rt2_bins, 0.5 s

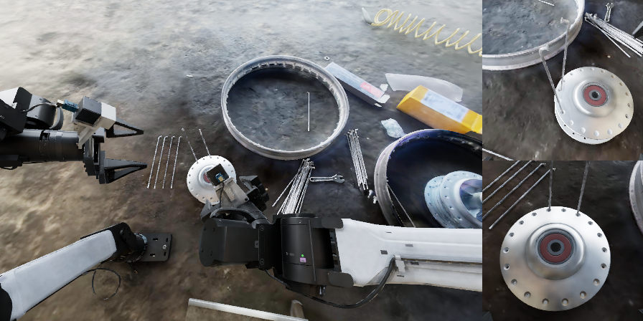R 125 38 156, 64 43 -64, 57 -82 2, 94. L 213 235 219, 25 -81 -53, -95 -32 4, 94. Camera 26 2 565, 41 0 -91, -1 -100 0

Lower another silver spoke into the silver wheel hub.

0 128 129 128 128 128 127 0 128 128 128 129 128 128 1
